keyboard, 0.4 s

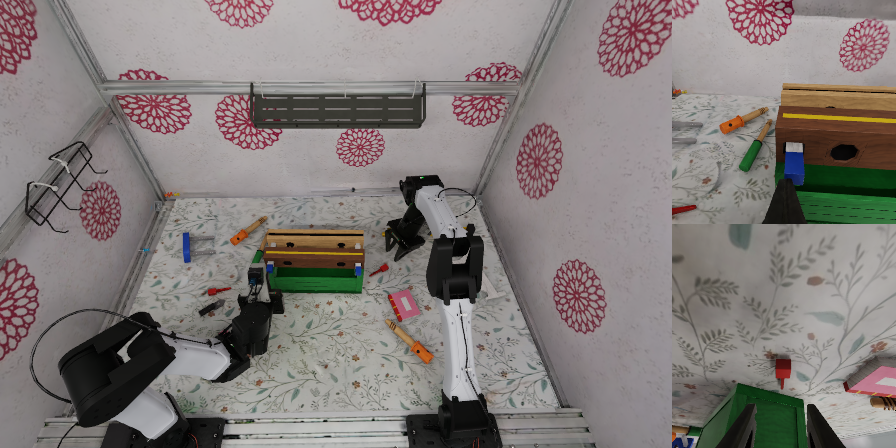R 164 815 566, -29 94 -15, 51 2 -86, 37. L -183 741 442, -1 14 99, 100 0 1, 0. Camera 881, -1 77 64, 100 1 0

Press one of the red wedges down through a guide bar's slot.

R> a8 f27 s8 i1 e1 l4 x1
